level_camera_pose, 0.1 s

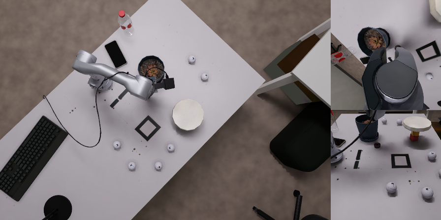R -76 1146 200, 6 96 27, 16 26 -95, 32. Camera 1324, 0 100 7, 100 0 0
R481787300506596527516526405032

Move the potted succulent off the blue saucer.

R484787302505596528513528405031
